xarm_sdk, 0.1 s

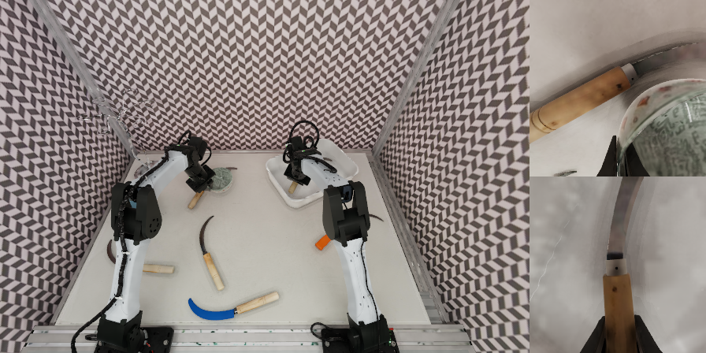R 561 -186 41, 41 -7 -91, -44 -89 -13, 23. L 510 179 44, 15 -16 -98, 69 -69 22, 7. Camera -41 -58 798, 63 1 -78, 0 -100 -1
right.set_servo_cartesian([561.1, -186.0, 41.3, -171.6, -23.0, -29.9])
right.set_gripper_position(204)
left.set_servo_cartesian([509.7, 179.2, 44.1, 167.3, 0.3, 45.1])
left.set_gripper_position(60)

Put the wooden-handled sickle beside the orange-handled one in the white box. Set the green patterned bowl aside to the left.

right.set_servo_cartesian([558.3, -185.9, 27.2, -172.4, -21.6, -29.6])
right.set_gripper_position(0)
left.set_servo_cartesian([509.5, 179.3, 44.2, 167.3, 0.3, 45.1])
left.set_gripper_position(0)
